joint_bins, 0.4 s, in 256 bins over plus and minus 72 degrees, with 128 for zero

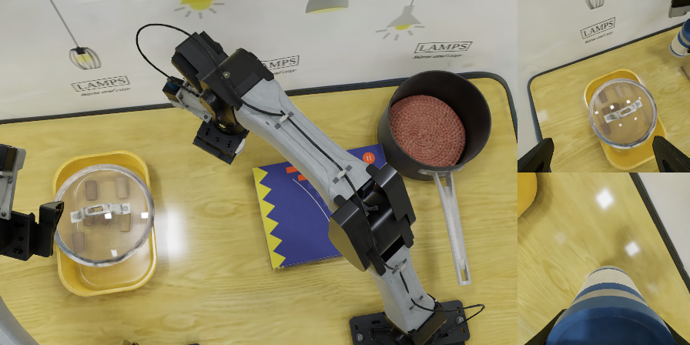R joints 34 125 118 -78 -3 -18, 363 27 123, 4 9 -100, 79 -61 -2, 70. L joints 37 75 82 -76 32 54, 266 317 260, 55 -25 -80, -40 -92 0, 92. Camera 59 24 1056, 24 -4 -97, -16 -99 0

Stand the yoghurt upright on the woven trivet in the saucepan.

101 105 106 124 124 101 178 128 128 128 128 128 128 253
